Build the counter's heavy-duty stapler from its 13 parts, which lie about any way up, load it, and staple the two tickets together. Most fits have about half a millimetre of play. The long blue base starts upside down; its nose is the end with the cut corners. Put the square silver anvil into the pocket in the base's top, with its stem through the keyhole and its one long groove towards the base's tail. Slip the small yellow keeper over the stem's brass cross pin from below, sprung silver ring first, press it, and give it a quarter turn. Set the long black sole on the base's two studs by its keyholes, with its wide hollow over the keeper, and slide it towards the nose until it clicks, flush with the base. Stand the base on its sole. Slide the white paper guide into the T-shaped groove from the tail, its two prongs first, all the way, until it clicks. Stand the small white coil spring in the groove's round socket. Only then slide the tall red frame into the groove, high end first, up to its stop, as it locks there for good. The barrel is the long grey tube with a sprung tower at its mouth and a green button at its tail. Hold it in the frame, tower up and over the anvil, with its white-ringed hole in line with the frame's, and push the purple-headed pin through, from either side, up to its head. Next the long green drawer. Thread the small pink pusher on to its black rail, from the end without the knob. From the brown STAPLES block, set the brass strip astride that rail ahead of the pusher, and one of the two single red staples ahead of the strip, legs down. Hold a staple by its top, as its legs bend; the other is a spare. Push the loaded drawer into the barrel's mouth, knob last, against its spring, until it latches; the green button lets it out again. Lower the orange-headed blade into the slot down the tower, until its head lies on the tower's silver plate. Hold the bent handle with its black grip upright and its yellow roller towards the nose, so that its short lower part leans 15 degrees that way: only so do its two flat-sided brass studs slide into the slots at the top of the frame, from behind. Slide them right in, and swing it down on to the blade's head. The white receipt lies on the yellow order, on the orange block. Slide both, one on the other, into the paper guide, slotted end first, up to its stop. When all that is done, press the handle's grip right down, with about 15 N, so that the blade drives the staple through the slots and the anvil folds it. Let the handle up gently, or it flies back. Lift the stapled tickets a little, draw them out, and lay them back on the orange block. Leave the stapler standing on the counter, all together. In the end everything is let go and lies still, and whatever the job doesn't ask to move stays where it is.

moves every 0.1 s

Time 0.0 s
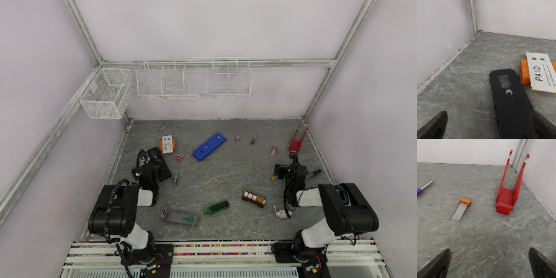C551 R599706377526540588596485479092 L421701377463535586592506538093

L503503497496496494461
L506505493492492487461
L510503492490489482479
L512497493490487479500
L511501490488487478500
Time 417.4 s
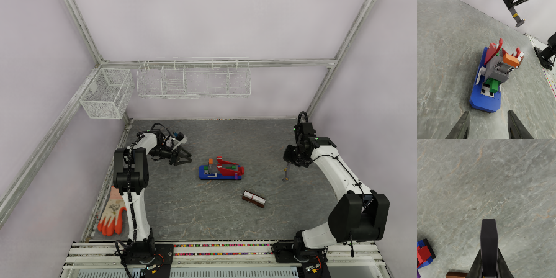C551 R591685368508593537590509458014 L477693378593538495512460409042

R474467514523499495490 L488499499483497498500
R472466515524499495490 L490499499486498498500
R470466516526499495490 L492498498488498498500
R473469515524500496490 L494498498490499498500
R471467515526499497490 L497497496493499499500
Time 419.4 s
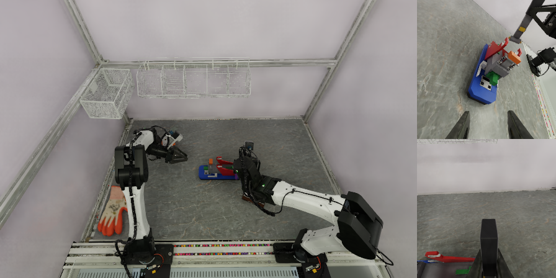C551 R537672370506531595600498495014 L472694379593535492515444418042

R467473507526499503490
R471475505524499504490
R474478503522499504490
R479475503521500506490
R481475502519500507490
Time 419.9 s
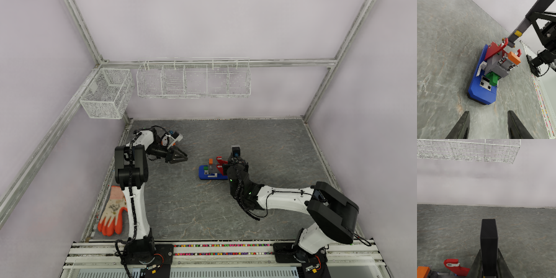C551 R526673371502513599600493499014 L472694379593535493515444418042

R487477500515500507490
R490478500512500507490
R491479500509501508490
R490484500507501507490
R491485500506501507490
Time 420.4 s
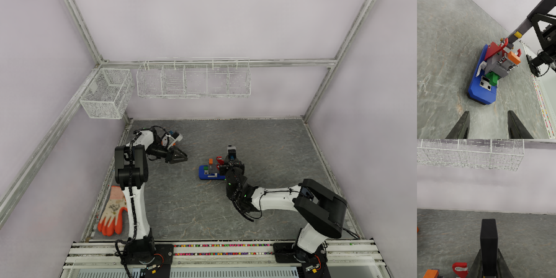C551 R522673371501507600600492500014 L472694379593535493515444418042

R490482501506500507490
R488479501506500508490
R486478501506500509490
R487479501506500508490
R491481501506500508490
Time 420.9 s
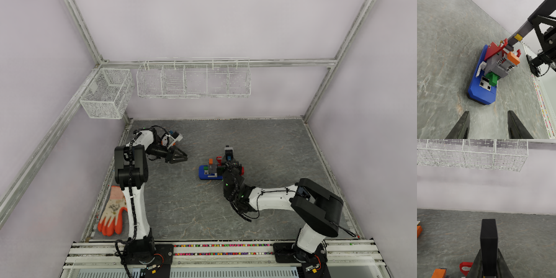C551 R520673371500506600600493501014 L472693379593535493515444418042

R494482502505501507490
R495482502505501508490
R495482502505501508490
R495483502505500507490
R495484501505500507490
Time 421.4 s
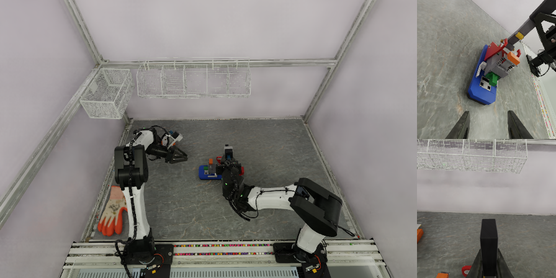C551 R519671371500505600600495500014 L472693379593535493515444418042

R497488500504500506490
R498492500503500504490
R500496500
hold
hold
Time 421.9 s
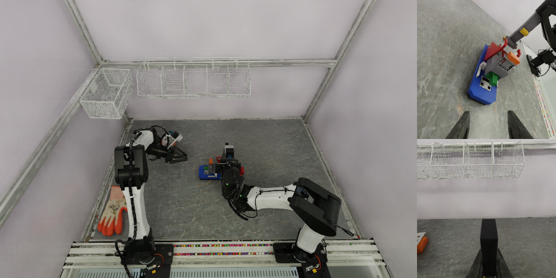C551 R518668371500501600600500500014 L472693379593535493515444418042

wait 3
R498501500
R496501500499500500490
R494501501
R492501500
R494503500
R496504499
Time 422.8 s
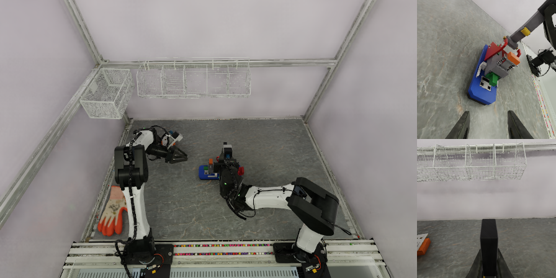C551 R516667371500500600600501500014 L472693379593535493515444418042

R499504500
R499503500
R499503500
R499503500
R499503500
R499502500
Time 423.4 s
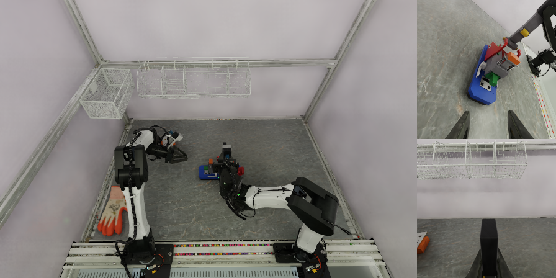C551 R516668371500501600600499500014 L472693379593535493515444418042

hold
hold
hold
hold
hold
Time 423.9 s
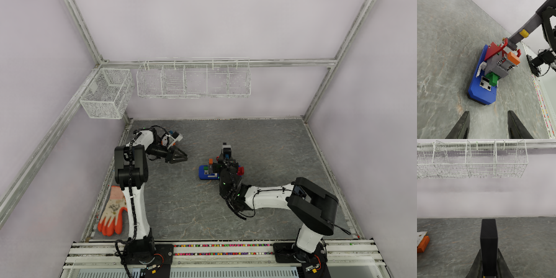C551 R516668371500502600600500500014 L472693379593535493515444418042

R498500500
R496500500
R494500500499500501490
R494499500
R495499500
R495500499
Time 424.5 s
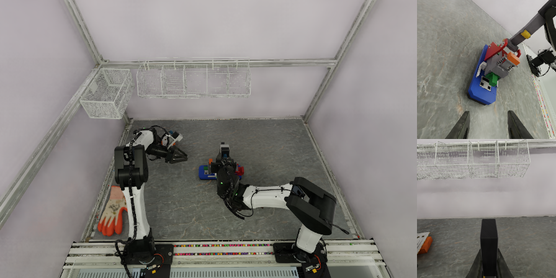C551 R514668371501502600600501499014 L472693379593535493515444418042

R494502499
R493501499500499500490
R492499499
R492498499
R494498499
